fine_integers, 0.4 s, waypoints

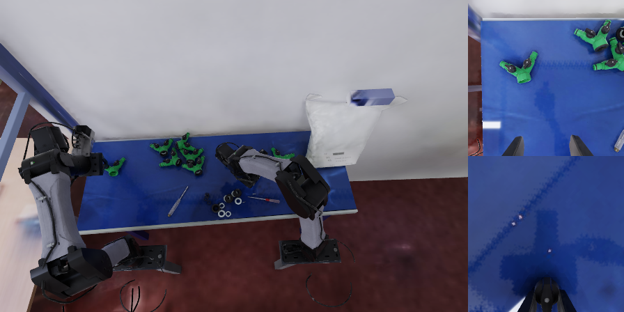R 288 -111 17, 21 -24 -95, -71 -70 2, 19. L 264 389 233, 48 -1 -88, 0 -100 1, 41. Camera -100 -39 951, 46 -1 -89, -3 -100 0
28770,-11090,1739,27369,-11456,4391,1933,26361,38928,23277,30357,67,7684,4083

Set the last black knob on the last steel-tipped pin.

31018,-14567,10732,26924,-13157,3832,1608,26361,38929,23277,30345,63,7658,4096
